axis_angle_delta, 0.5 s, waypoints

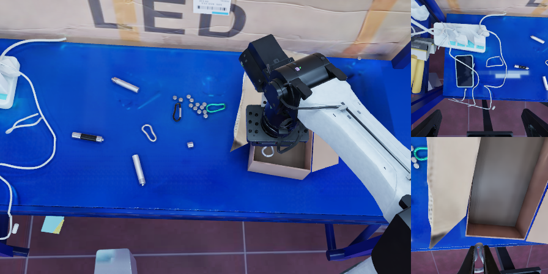R 292 -189 124, 8 -7 -99, -3 -100 7, 12. L 274 353 296, 44 0 -90, 0 -100 0, 95. Camera 0 -1 853, 37 -9 -92, -3 -100 8

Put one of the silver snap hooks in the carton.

right position: 1.6 -6.0 -1.5; rotation: -0.30 -0.10 -0.95 5.6; gripper: 0.0
left position: 0.0 0.0 0.0
